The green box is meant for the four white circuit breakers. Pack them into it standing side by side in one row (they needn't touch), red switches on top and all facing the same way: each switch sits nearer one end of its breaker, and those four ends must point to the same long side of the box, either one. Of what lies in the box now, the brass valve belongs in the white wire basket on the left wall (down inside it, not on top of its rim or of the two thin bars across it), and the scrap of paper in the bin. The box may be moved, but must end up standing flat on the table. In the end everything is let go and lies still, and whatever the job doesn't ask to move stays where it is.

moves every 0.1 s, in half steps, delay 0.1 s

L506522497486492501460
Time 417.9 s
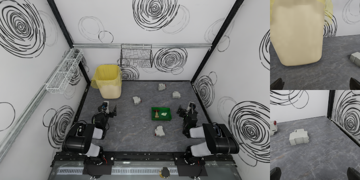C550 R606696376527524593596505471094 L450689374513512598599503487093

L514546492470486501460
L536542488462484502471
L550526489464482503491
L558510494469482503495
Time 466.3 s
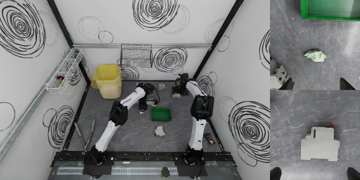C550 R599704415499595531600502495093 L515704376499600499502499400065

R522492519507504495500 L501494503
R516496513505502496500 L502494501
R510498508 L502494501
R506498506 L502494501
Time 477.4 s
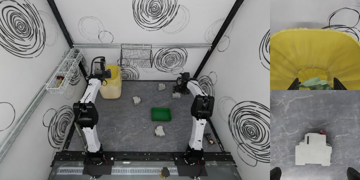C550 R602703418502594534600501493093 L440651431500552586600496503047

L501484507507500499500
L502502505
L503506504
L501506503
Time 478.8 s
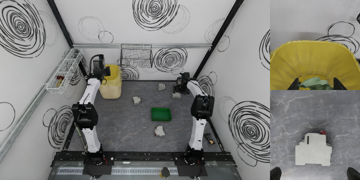C550 R602703418502594534600501493093 L440645432499546589600496503047

L502508501
L500506500
hold
hold
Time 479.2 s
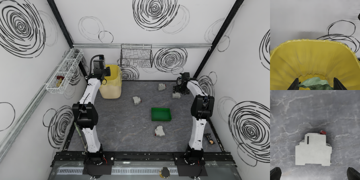C550 R602703418502594534600501493093 L440646432499547588600496503047

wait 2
L501532494483500502500
L500562488466502504500
L499586493454502504500
L500600496447504505500
L499602497450502504500
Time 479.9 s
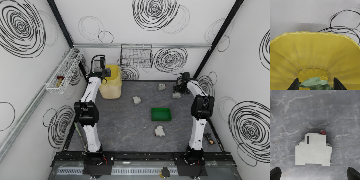C550 R602703418502594534600501493093 L440653433499557582600496504047

L499602497453502501500
L498600492459500500500
L498590492464500498500
L500566488473500499500
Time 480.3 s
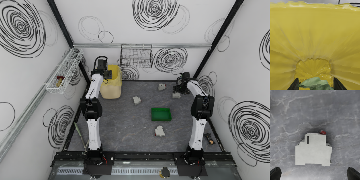C550 R602703418502594534600501493093 L440667436499572569600497504047

L499552493479500500500
L501542494485498498500
L501536498488498498500
L500538496488498498500
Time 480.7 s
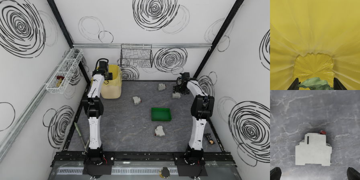C550 R602703418502594534600501493093 L439675436499578563600498504047

L500532496489498499500
L499528493489498499500
L499524493492496498500
L499524493492496498500
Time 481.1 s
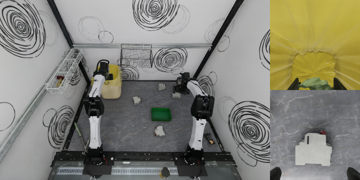C550 R602703418502594534600501493093 L440680437499580560600497505047

L499526493490496497500
L499528493489498499500
L499526493491498500514
L500518491492498498512
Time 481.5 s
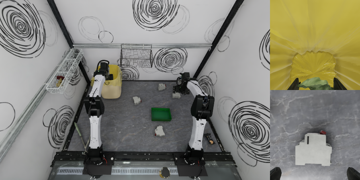C550 R602703418502594534600501493093 L440682437499581559600497505049

L501510489494498499507
L501510489494498499500
L500510491494498499500
L500508491
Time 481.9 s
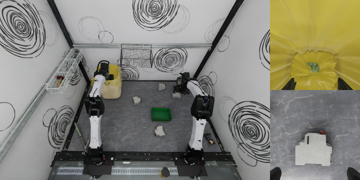C550 R602703418502594534600501493093 L440683437499581558600497506059

L501506494
L502504497
hold
hold
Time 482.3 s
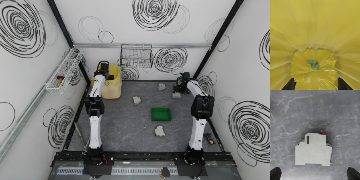C550 R602703418502594534600501493093 L440683436499583556600496507059

hold
L502470505511502501500
L501440510520504504500
L501412514528508507500
L502400513531508506500
L502372497536506506500
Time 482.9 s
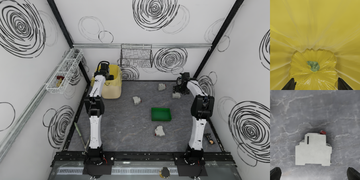C550 R602703418502594534600501493093 L440683437499581558600496506059

L502360480536506506500
L503372479532504504500
L503366483531504506500
L504372481525504505500
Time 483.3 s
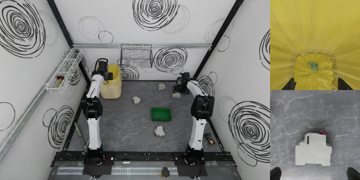C550 R602703418502594534600501493093 L440671434499575566600497505059

L502388480518504505500
L501376473525504505500
L501374469529504505500
L502374464531504506500
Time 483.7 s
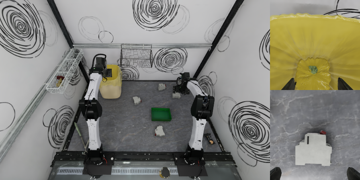C550 R602703418502594534600501493093 L439659433499570571600497504059

L504384477531504506500
L504384468534504505500
L503394454534504505500
L502392439536504506500
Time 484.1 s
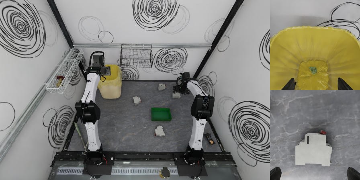C550 R602703418502594534600501493093 L439648428499565576600497504059

L503390454536504506500
L504388452537504507500
L504402443534504505500
L504418427531504506500
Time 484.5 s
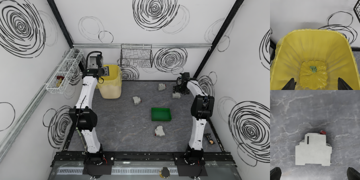C550 R602703418502594534600501493093 L439639419499558582600497503059

L503410421536502506500
L504404427540502506500
L502412446536502506500
L504432456531502506500
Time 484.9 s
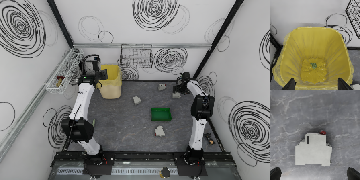C550 R602703418502594534600501493093 L440633407499551586600497503059

L504456463527502506500
L503474463519502506500
L503470465519502506500
L504458472522502505500
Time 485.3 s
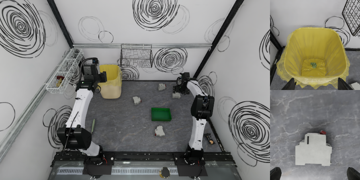C550 R602703418502594534600501493093 L440632401499547588600497503059

L503458474522502505500
L505460475522502505500
L504464477519502506500
L505464475519502506500
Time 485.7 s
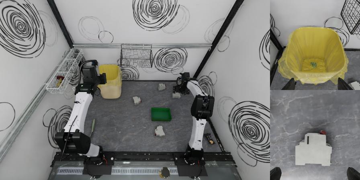C550 R602703418502594534600501493093 L440632398499545589600497503059

L504464480519502506500
L504464484518502505500
L503464490518502505500
L504464493517502507500
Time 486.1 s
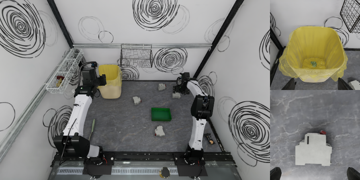C550 R602703418502594534600501493093 L440632396499544590600497502059

L504464493515502506500
L504466493515502506500
L504464493515502506500
L504468493513502505500
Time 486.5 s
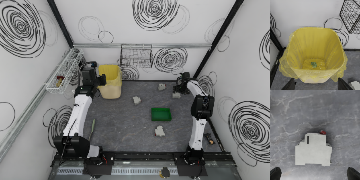C550 R602703418502594534600501493093 L440631396499542591600498502059

L502476497510500503500
L500490500505500503500
hold
L499508502
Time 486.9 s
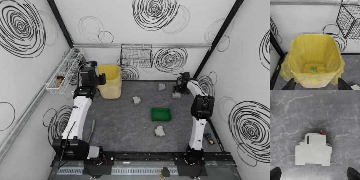C550 R602703418502594534600501493093 L440627395499537593600500501059

L499506502
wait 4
R499522513503502499500
R500540525505502498500
R501550530507502499500
R503558523503504499500
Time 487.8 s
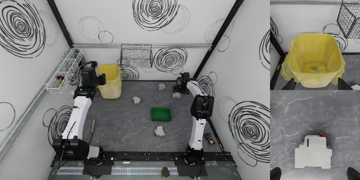C550 R602705420502593536600501493093 L440627395499537593600500501059

R504556514
R501546510
R502538508500502500500
R503534506
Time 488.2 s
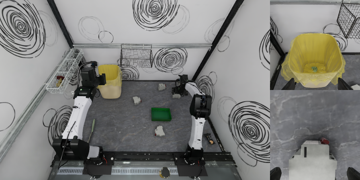C550 R602712421502594535600501493093 L440627395499537593600500501059

R503528506
R502528505
R500528504500502500500
R501532503
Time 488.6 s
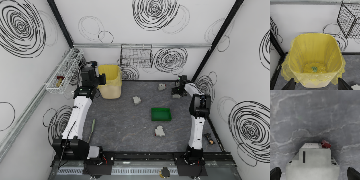C550 R602714422502594535600501493093 L440627395499537593600500501059

R502534501
R502528501
R500522500
R500516500
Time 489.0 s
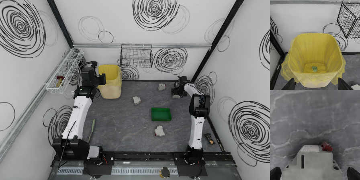C550 R602716422502594535600501493093 L440628395499537593600500501059

R501516498
R503516499
R501516498
R500512500
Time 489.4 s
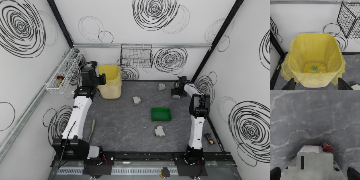C550 R602717422502594535600501493093 L440628395499537593600500501059

R501510498
R503506499
hold
hold
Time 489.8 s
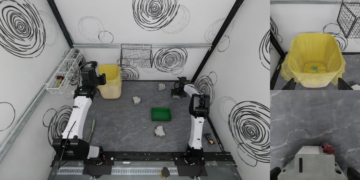C550 R602718422502594535600501492093 L440628395499537593600500501059

hold
hold
R500498500498500499460
R500498500498500499460
R502498501498500499460
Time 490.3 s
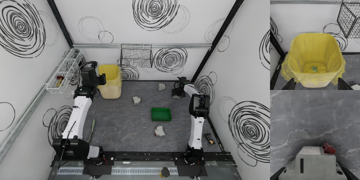C550 R602718422502594535600501492074 L440628395499537593600500501059

R502498501499500497460
R502498501499500497460
R503498499499500497460
hold
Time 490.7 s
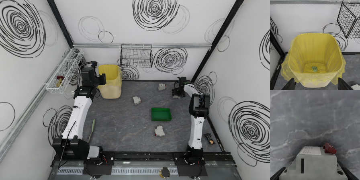C550 R602718422502594535600501492074 L440628395499537593600500501059

hold
hold
hold
R506480494498512499490
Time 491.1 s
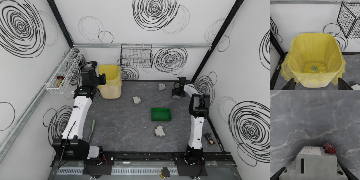C550 R602718422502594534600501492074 L440628395499537593600500501059

R510460487496526500490
R508448490499540502490
R502438501508548502490
R493444492511552504490
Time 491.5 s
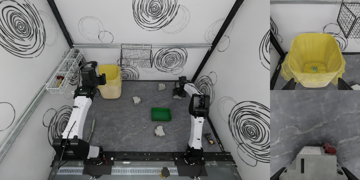C550 R604717420508595530598498480074 L440628395499537593600500501059

R488450480511554504490
R489452466511558504490
R491444458514560503490
R494436458515560502490
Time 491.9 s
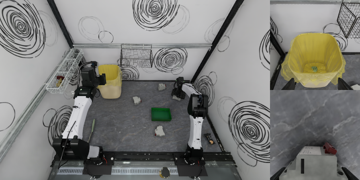C550 R603718416515596525590497457074 L440628395499537593600500501059

R496434459515562502490
R496436461518562501490
R496440459516562500490
R495442456516560500490
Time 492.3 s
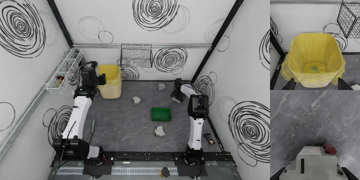C550 R602717409522595520575496434074 L440628395499537593600500501059

R495444456514560499490
R495446451514562499490
R496446450513564501490
R496448445512564500490
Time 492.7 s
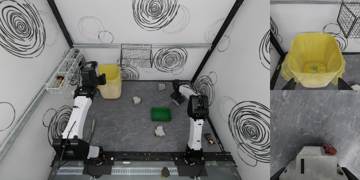C550 R600716402528595514554496416074 L440628395499537593600500501059

R497450443512566500490
R495454442511564497490
R495456440509564496490
R496458438508564498490
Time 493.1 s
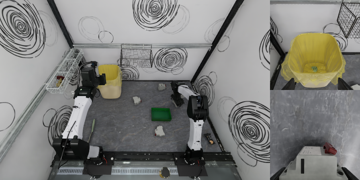C550 R598715396531595507527498404074 L440628395499537593600500501059

R497460439508564498490
R499462440508562498490
R498464442506558497490
R498468446505552498490
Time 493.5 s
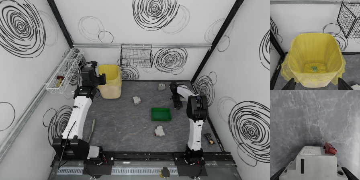C550 R597715390532595499498499400074 L440628395499537593600500501059

R496472450505546498490
R497480457504532500490
R495484463503520499490
R496486470502512501490
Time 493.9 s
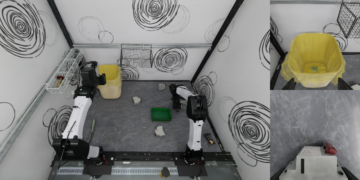C550 R597717385533594493478500402074 L440628395499537593600500501059

R496484479503506502490
R496486482503504502490
R496488482
R496490482
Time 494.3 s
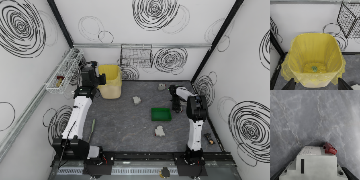C550 R597719384533594492475500403074 L440628395499537593600500501059

R496492482
R496492482
R496492482
R496490482
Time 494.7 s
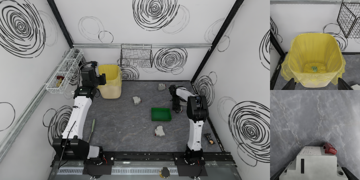C550 R597719383533594493475501403074 L440628395499537593600500501059

R496492482
R496492482
R497492485
R498492487
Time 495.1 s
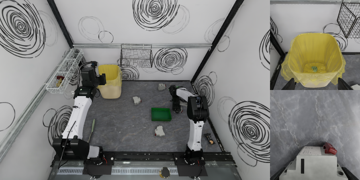C550 R597719383533594493475502403074 L440628395499537593600500501059

R498492492
R497492494
R497492496
R497492498
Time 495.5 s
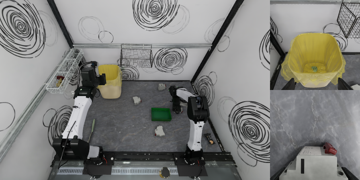C550 R597719382533594492474501403074 L440628395499537593600500501059

R498492499
R500492500
R501492503
R501494503
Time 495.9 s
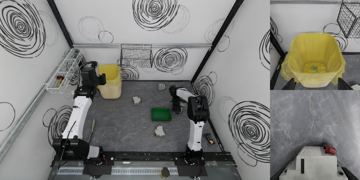C550 R596718381532594491474500403074 L440628395499537593600500501059

R500494504
R502496505
R500498504
R500498504
R500498504
R502498505
R500498504
R501498503
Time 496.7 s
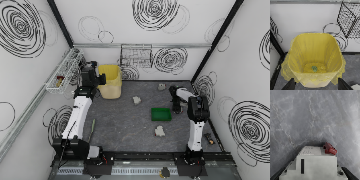C550 R596718381532594492474500403074 L440628395499537593600500501059

hold
hold
hold
R502500501500500500518
R502500501501500498518
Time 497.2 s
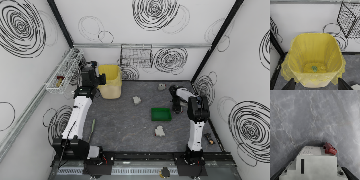C550 R596718381532594492474501403074 L440628395499537593600500501059

R502500501500500500516
hold
R501508498
R502508497
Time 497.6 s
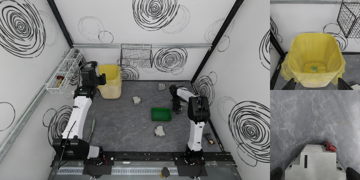C550 R596716382532595493474502403090 L440628395499537593600500501059

R500482488492498498500
R497454477487496499500
R493440492490482506500
R487438507496468511500
R488454505496456519500
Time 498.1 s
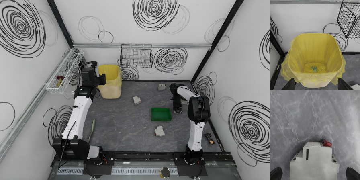C550 R596711382532594492477500403090 L440628395499537593600500501059

R488470500496450523500
R490484497495446525500
R491492495495446525500
R494498499497444526500
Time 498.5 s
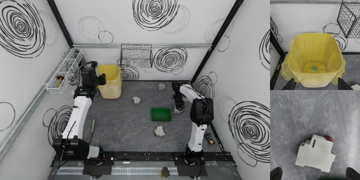C550 R595703382526597498501498400090 L440628395499537593600500501059

R492498502500444525500
R490498506502442524500
R489496508505442524500
R489496508508440523500
